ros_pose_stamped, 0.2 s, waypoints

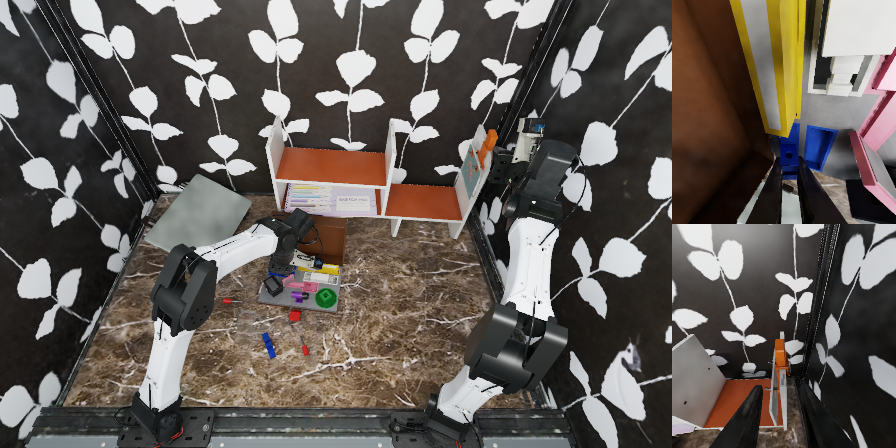R 492 -457 410, 98 -7 -16, -7 -100 -1, 39. L 423 82 44, 33 13 -93, -93 18 -31, 16. Camera -131 -64 882, 65 -1 -76, 0 -100 2
right_pose: {position: {x: 0.4921, y: -0.4569, z: 0.4101}, orientation: {x: 0.761, y: -0.030, z: 0.648, w: 0.021}}
right_gripper: {position: 0.0393}
left_pose: {position: {x: 0.4229, y: 0.0822, z: 0.0439}, orientation: {x: -0.639, y: 0.747, z: -0.060, w: 0.172}}
left_gripper: {position: 0.0158}

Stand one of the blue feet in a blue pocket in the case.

right_pose: {position: {x: 0.4921, y: -0.4569, z: 0.4100}, orientation: {x: 0.762, y: -0.030, z: 0.647, w: 0.021}}
right_gripper: {position: 0.0400}
left_pose: {position: {x: 0.4086, y: 0.0841, z: 0.0433}, orientation: {x: -0.647, y: 0.753, z: -0.003, w: 0.118}}
left_gripper: {position: 0.0000}
